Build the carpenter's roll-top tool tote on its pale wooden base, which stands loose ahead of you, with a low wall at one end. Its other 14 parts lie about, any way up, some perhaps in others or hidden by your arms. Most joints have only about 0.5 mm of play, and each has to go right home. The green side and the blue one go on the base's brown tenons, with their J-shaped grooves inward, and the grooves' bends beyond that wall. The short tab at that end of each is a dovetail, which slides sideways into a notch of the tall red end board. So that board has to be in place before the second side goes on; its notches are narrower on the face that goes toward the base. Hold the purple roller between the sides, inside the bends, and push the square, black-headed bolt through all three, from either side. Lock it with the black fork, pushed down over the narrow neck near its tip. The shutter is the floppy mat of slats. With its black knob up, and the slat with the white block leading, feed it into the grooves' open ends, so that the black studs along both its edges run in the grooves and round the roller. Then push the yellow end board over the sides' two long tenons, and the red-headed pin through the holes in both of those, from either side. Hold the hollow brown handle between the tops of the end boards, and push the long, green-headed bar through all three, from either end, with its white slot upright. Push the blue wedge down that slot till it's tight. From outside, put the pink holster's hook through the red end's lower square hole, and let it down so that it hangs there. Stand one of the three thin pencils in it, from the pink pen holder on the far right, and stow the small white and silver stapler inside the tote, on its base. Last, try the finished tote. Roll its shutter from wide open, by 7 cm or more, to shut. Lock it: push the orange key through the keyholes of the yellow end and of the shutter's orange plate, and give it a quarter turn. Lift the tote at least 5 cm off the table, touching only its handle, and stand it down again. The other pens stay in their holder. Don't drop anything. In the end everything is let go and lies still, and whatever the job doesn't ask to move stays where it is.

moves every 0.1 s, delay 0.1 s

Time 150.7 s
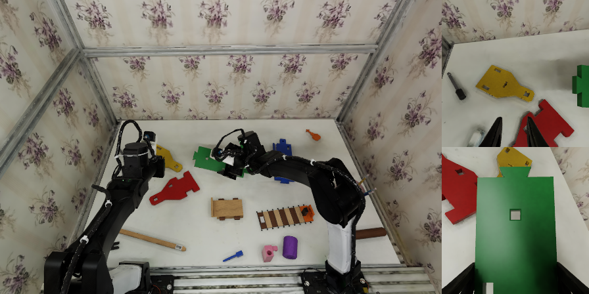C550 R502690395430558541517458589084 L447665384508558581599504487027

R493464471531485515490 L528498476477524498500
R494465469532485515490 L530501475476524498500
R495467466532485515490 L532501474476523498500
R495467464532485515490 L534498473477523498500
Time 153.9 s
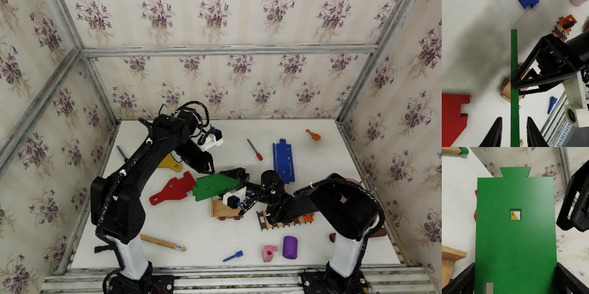C550 R502682368407513534508416553084 L494666369550587500562465430027

L499501497
L499501498
hold
hold
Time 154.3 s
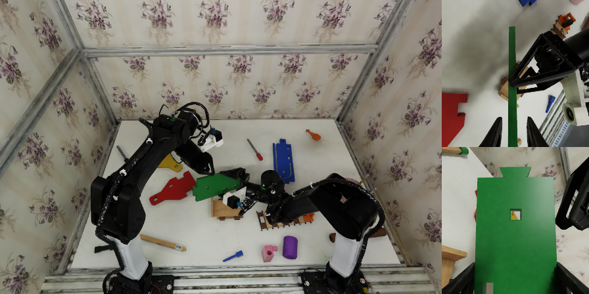C550 R502682368407513534508416553084 L494666368550587499562464430027

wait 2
L503507501
L507513502
L507512503
L508510506
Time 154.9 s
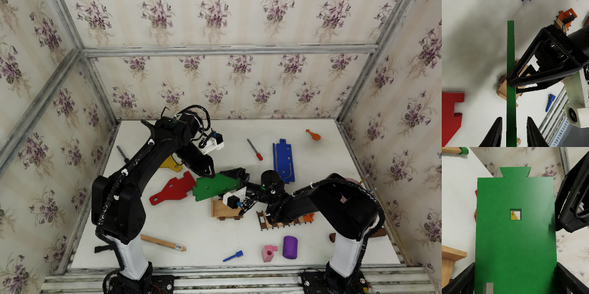C550 R502682368407513534508416553084 L495669367549587496561463430027

L508510508502498499500
L507509508
L507508508
L506507508503499499500
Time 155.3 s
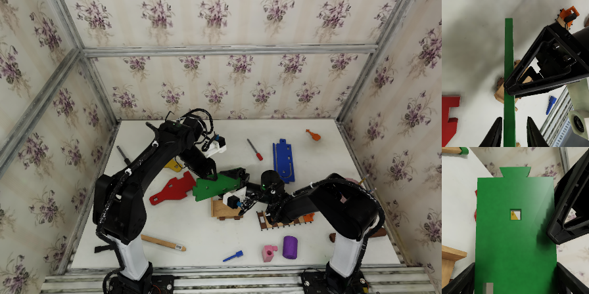C550 R502682368407513534508416553084 L497672367549587496561462430027

L506509507
L506508507
L506507507
L506506508
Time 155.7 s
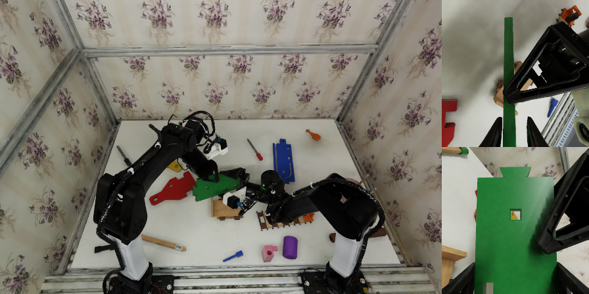C550 R502682368407513534508416553084 L498674367549587496561462430027

L505506507
L504504507
L502502507
L501502507
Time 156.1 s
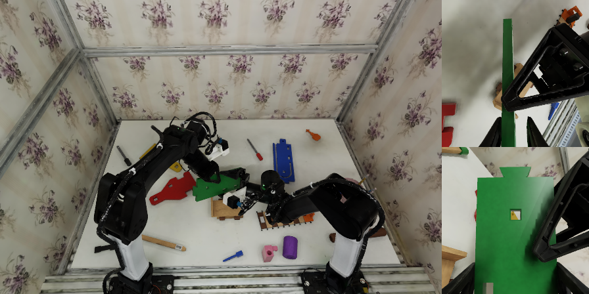C550 R502682368407513534508416553084 L499676367550587497561462430027

L501502507
L501502506
L500502505
L500501504
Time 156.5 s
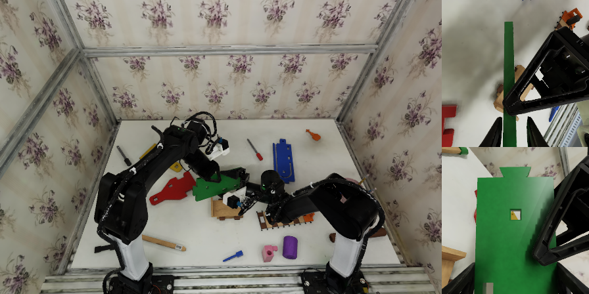C550 R502682368407513534508416553084 L500676368550586498561463430027

L499500503
L499500502500499501473
L499500501500499501473
L499499501500500500490
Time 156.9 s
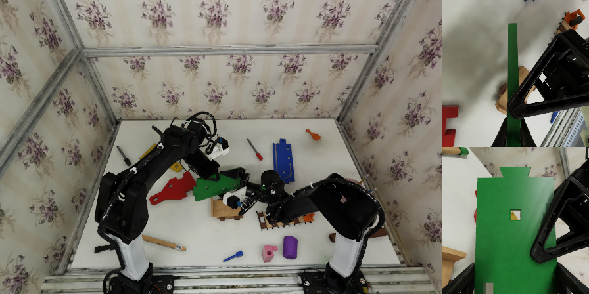C550 R501682368407513534508416553084 L499676369550587498562463430011

L500499500500500500490
L500498500500500500490
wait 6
R500500500500500500514
R500500500501500500511
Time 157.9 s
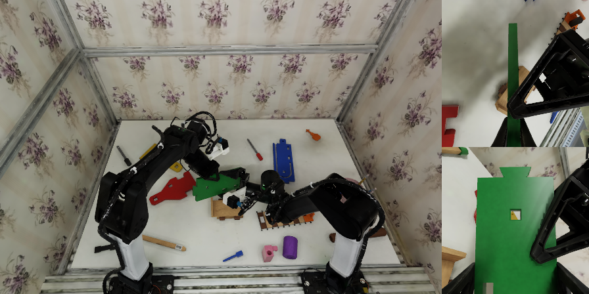C550 R501682368407513534508416553085 L499676369550587498562463431011

R500501500500499500509
R501503499
R501504499
R501504499
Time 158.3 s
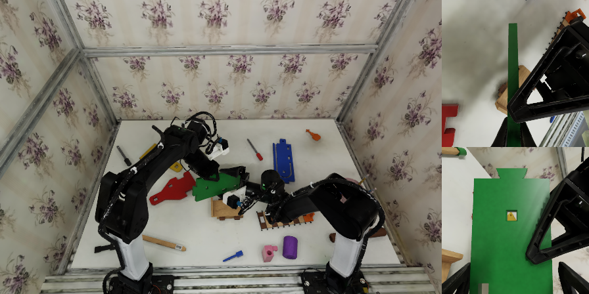C550 R501681368407512534509415552094 L499676368549587498562463431011

R508502498500500499500
R516500496500501500500
R514501495
R517500493
R516499492
R517499490
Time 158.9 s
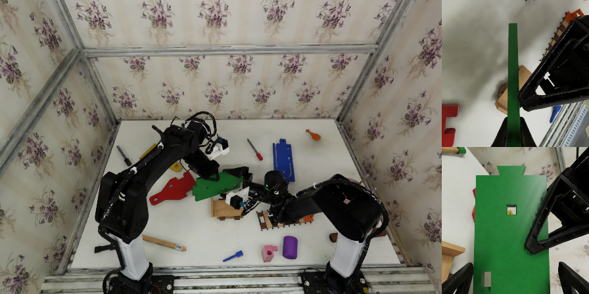C550 R505681368407512536510415552094 L499676368549587498562463431011

R512499491
R510500492
R510502492
R512503492
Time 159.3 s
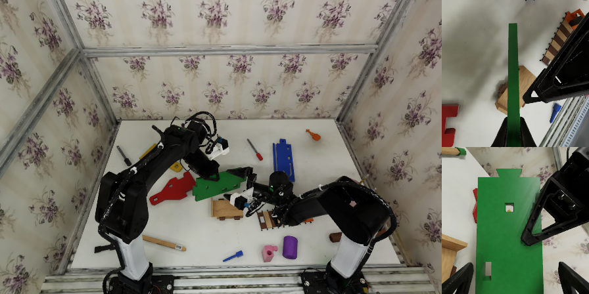C550 R508680367407511536510415552094 L499676368549587498562463431011

R513502492
R512502491
R510503492
R507503493
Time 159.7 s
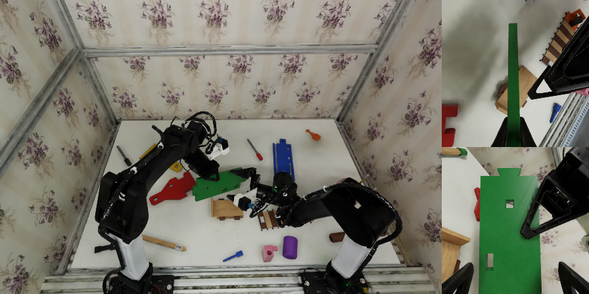C550 R511680366407511536510415552094 L499676368549587498562463431011

R504503494
R504503494
R504503495
R504503494
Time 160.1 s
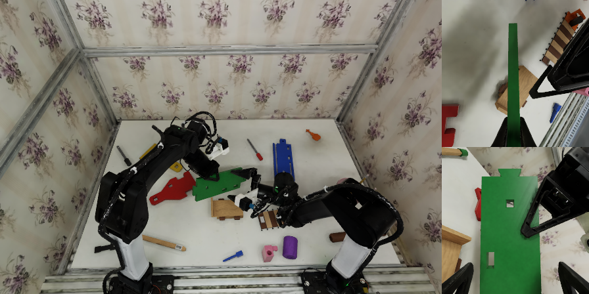C550 R511680365407511536510415552094 L499676368549587498562463431011

R503503496
R502502497
R501502499
hold
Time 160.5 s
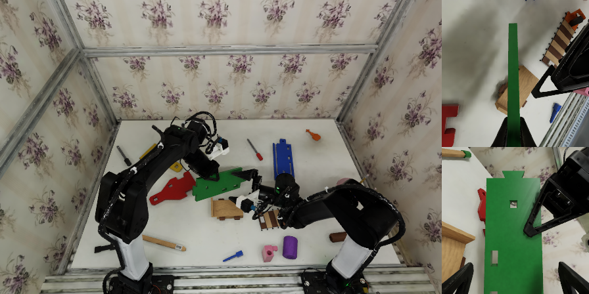C550 R512680364407511535509415552094 L499676368549587498562463431011

hold
hold
hold
R501503498497501499460
R502505496494503498460
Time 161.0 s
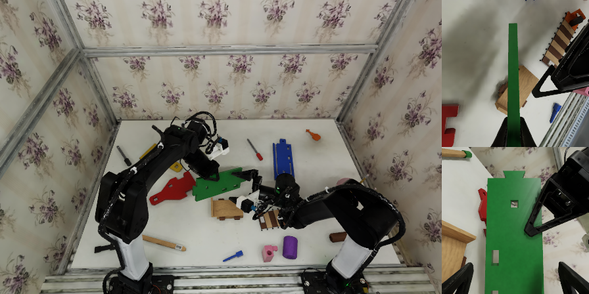C550 R512680364407512534509415552076 L499676368549587498562463431011

R505507495488506496460
R507510495482509495460
R509513496478512494460
R509518495475513492474
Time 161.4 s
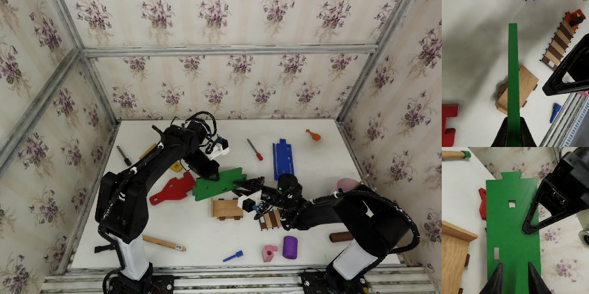C550 R514678362409516538510419558009 L499676369549587498562463431011

R510521496473513491491 L493501494502502498490
R510523496472514491500 L485502488504504497490
R510522497473514491500 L475505478506508496490
R508519497474513492500 L467506473508511496490
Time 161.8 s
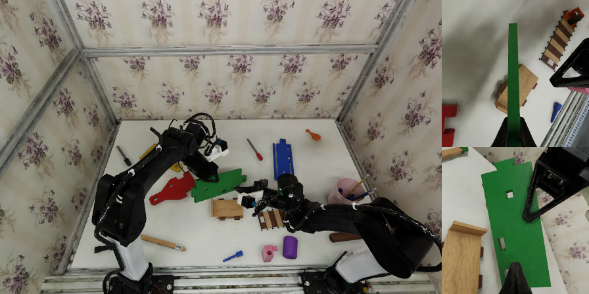C550 R517681360415530543513432573000 L496677365551586499560464428011

R506513499478512493500 L468506474509512495490
R506510499478513493500 L472507471512516494490
R506509498478513493500 L475508468513519493490
R505508498481511494500 L482507474511516494490
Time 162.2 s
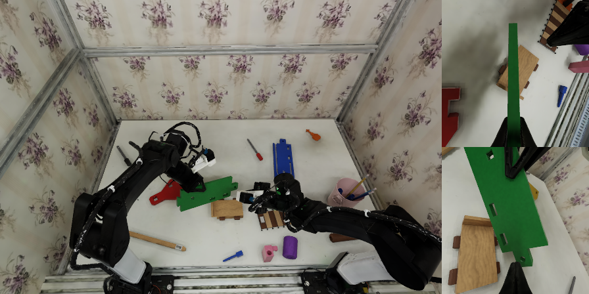C550 R519684359421543544517446583000 L486678356555583502550469419011

R506509498480512494500 L488506474512517494490
R507510497478513493500 L493507473513518493490
R507509496476514493500 L498510470513519493490
R507509495476514493500 L503509471513519493490
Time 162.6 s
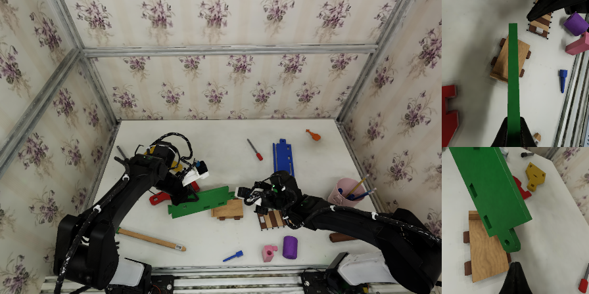C550 R521686359427554543522459588000 L482679349559580504538476411011

R507511494475515492500 L510509478512517493490
R508514493474515491500 L514510481511516494490
R507518494474515491500 L517512484510514494490
R506523494473515490500 L519512486509513494490
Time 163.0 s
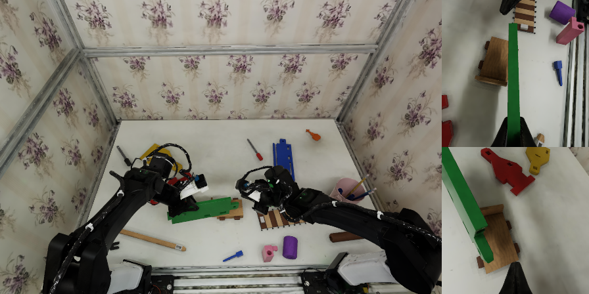C550 R522686358436567538533478592000 L484681342564576504522487403011

R505528494474514490500 L519513490508511494490
R503528495476513491500 L520513493508510495490
R500529496482511493500 L521516495508509495490
R497530498487508494500 L521517497508508496490
